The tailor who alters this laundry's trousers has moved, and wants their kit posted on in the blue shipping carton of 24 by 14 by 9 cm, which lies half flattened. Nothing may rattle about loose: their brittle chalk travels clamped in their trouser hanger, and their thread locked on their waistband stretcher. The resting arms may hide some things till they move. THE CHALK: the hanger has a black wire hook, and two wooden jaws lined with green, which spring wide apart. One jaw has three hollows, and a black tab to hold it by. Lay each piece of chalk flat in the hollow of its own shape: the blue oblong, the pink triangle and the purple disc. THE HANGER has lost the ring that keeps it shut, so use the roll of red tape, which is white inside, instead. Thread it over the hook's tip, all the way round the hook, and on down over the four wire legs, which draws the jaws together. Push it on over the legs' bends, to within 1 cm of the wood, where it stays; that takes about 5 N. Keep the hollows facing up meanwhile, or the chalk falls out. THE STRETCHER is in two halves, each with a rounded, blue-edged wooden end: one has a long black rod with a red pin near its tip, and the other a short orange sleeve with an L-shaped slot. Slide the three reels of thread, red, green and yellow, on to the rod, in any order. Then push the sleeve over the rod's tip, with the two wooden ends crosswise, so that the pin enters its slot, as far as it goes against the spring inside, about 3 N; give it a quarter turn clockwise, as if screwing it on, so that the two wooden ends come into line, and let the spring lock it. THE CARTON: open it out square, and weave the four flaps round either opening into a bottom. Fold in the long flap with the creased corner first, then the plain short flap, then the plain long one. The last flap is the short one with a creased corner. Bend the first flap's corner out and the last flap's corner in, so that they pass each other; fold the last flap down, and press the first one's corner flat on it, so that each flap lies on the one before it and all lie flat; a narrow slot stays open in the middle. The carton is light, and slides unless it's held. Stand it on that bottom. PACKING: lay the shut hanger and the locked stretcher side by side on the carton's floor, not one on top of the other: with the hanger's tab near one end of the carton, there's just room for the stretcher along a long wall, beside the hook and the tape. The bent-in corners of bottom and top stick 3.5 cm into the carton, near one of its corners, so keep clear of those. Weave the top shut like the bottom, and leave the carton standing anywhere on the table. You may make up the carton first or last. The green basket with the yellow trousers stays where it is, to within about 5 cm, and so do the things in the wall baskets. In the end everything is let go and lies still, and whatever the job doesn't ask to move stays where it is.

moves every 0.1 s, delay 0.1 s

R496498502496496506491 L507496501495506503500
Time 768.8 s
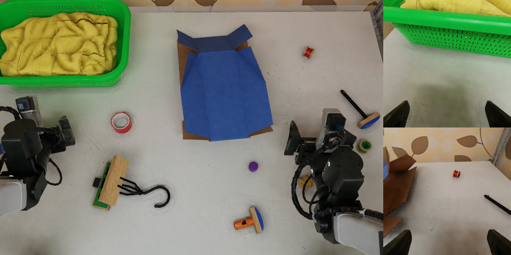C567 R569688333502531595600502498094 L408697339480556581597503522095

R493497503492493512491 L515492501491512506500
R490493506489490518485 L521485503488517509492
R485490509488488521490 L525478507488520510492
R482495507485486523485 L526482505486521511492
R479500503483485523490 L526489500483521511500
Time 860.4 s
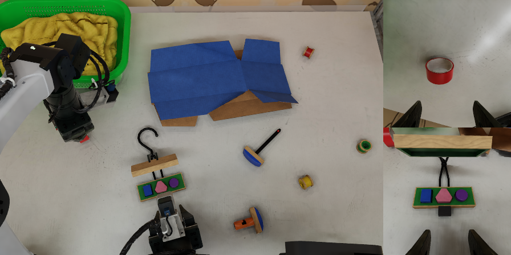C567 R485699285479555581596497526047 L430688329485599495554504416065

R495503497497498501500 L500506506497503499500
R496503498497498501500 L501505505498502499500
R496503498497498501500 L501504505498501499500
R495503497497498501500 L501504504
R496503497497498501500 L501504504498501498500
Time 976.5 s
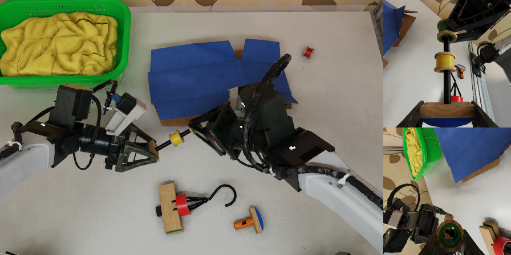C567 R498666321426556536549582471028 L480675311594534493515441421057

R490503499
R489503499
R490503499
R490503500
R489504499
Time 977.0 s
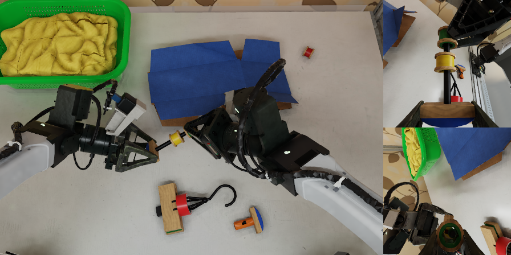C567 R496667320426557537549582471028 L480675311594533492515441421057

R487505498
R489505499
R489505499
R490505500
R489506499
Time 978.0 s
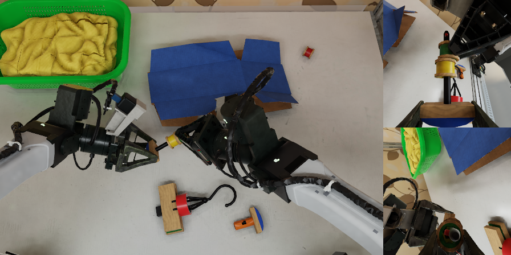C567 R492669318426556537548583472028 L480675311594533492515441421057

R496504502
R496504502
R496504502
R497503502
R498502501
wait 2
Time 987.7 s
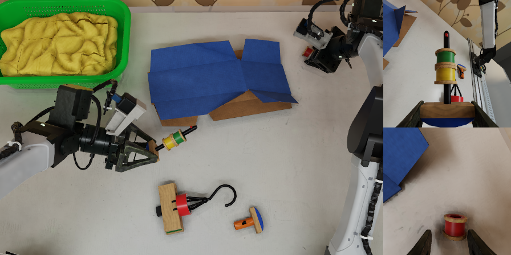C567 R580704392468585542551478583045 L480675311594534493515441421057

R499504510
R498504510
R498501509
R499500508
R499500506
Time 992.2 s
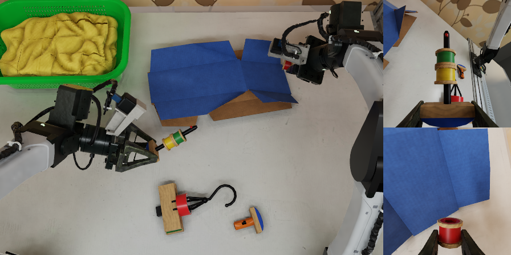C567 R560692374464585538524469592029 L480675311594534493515441421057

R476471480509487495490
R475471480509487495490
R476473477509487494490
R471473470508485494490
R476474477508488495490
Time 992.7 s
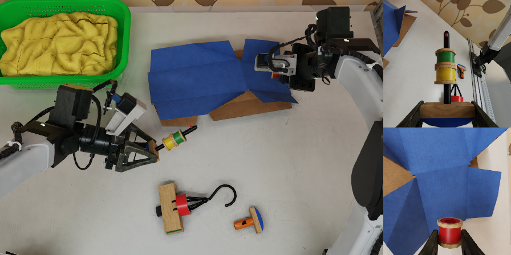C567 R550686365463585538507462592029 L480675311594534493515441421057

R476473478508487495490
R476476474507487495490
R472476468507485494490
R477479472506488495490
R478477472506488495490
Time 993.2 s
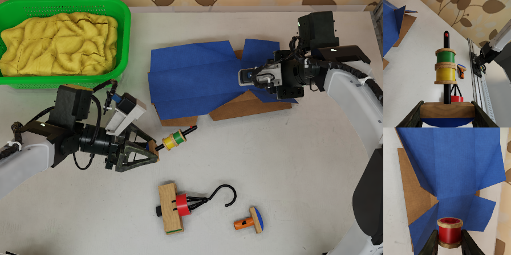C567 R540679357461584538489455589029 L480675311594534493515441421057

R478479470505488495490
R473479464505486494490
R479482469504488495490
R480481469505488495490
R480482469505488494490
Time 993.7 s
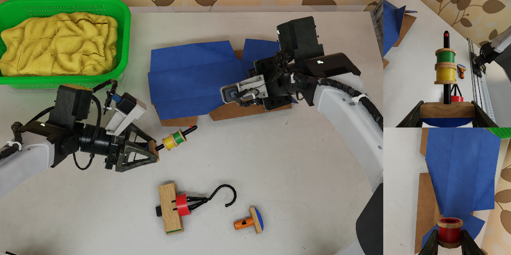C567 R529672348459583537474450583029 L480675311594534493515441421057

R475481464505486493490
R480483469504488495490
R483483470504489495490
R485485472504490495490
R483485471504490494490
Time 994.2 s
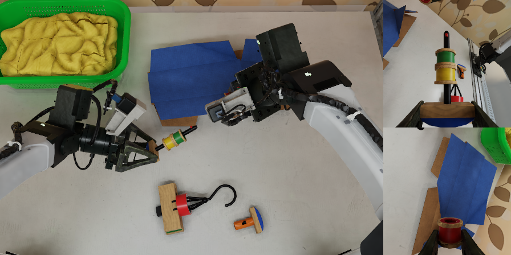C567 R520667339458584535459448575029 L480675311594534493515441421057

R483484473504490495490
R489485478504492496490
R493487484504495497490
R493488487504497498490
R493489489504498499490
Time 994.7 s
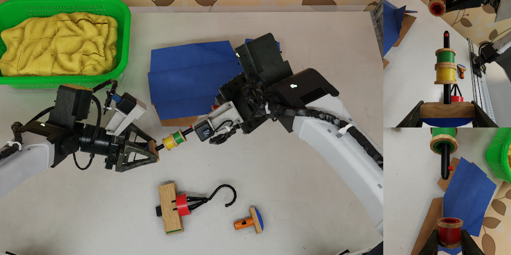C567 R513666332459585532449449569029 L480675311594534493515441421057

R494490490503499500490
R495490491
R494491491503500501490
R494491490503500501490
R496491492503500501490
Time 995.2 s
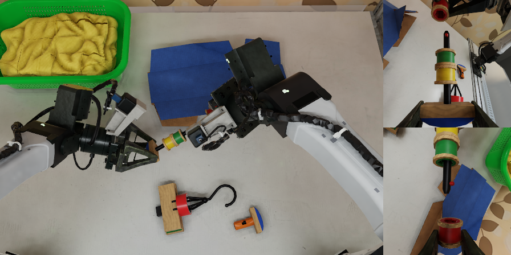C567 R510666329459586531446450568029 L480675311594534493515441421057

R499492494
R500492496
R500492496
R500492496
R500492496
R500492496
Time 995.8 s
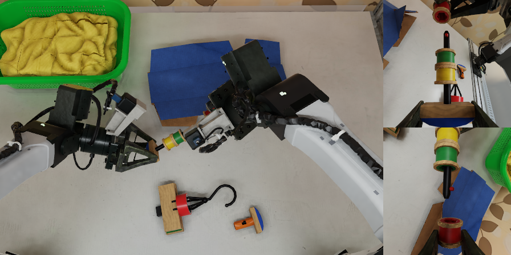C567 R510665328459586532446450567029 L480675311594534493515441421057

R500492497
R500495498
hold
hold
hold
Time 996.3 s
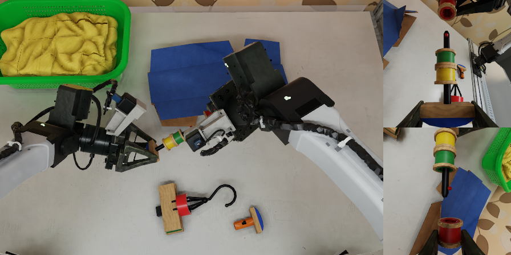C567 R510663328458585533447447566029 L480675311594534493515441421057

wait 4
R498502499
R496504497
R495505496
R494504496
R494502498
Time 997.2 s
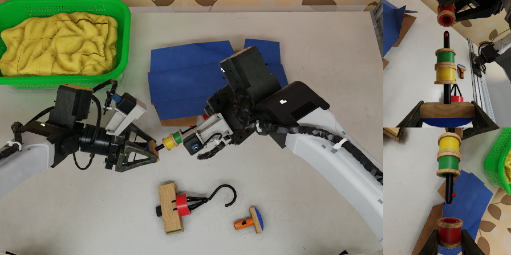C567 R508665326459585533446448566029 L480675311594534493515441421057

R494500499
R496499500
hold
hold
hold
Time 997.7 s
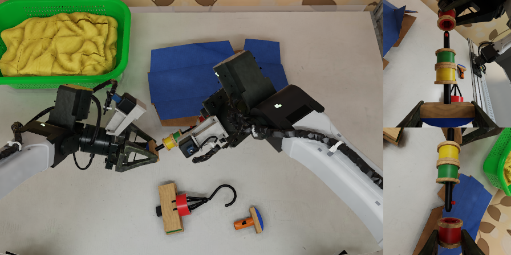C567 R507666326458585533447448566029 L480675311594534493515441421057

hold
R498501499
R495502498
R494502498
R493503497
R493505497
R494505498
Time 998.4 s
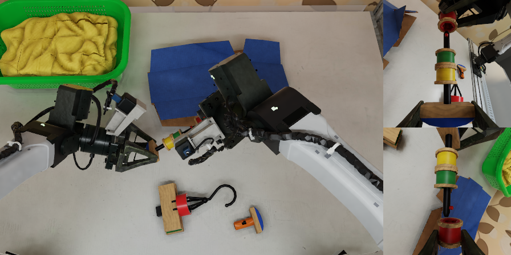C567 R505665325458584534447447566029 L480675311594534493515441421057

R495505499
R494504500
R493504499
R491504499
R489505498
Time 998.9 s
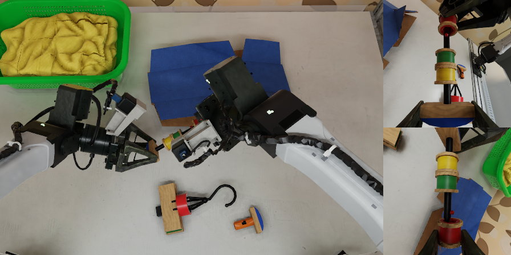C567 R504666324460585535447447566029 L480675311594534493515441421057

R487505497
R485506496
R484506496498498502490
R483507496498497502490
R483507497498497502490
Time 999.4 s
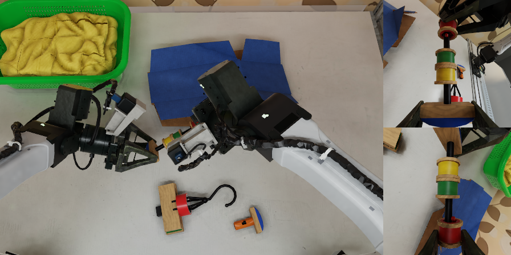C567 R502666323461585536447448566029 L480675311594533492514441421057

R483508497498498502490
R485507498499498502490 L499501501
R485507498 L499501501
R486507497
R485508497
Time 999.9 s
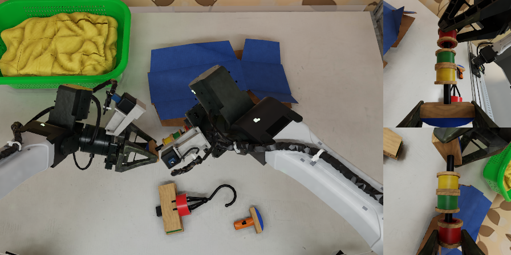C567 R499668321460585535446447566029 L480674311594533492514441421057

R485508497
R486508497
R486509497
R486509497
R487509497
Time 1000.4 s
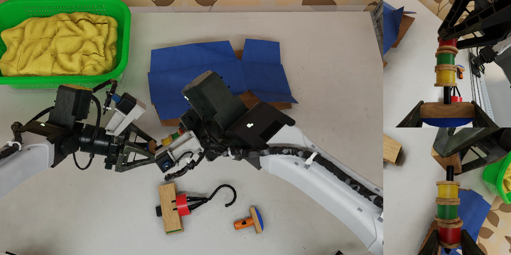C567 R496669320460584535446447566029 L480674311594533492514441421057

R490508498
R492507499
R493506500
R493506500
R493506500
